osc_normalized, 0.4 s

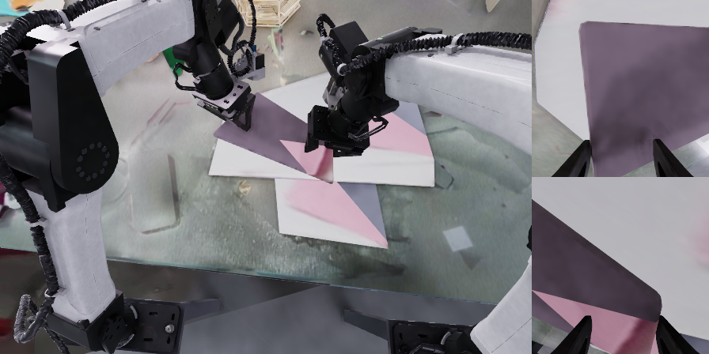R 338 -60 53, -2 25 -97, -1 -97 -25, 55. L 393 116 60, -14 -24 -96, -53 -80 27, 54. Camera 71 9 556, 37 7 -93, 7 -100 -5

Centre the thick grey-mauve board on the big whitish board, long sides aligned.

[0.180, -0.238, -0.003, 0.000, -0.013, 0.206, -0.17, 0.060, -0.207, -0.009, -0.001, 0.005, 0.198, -0.17]
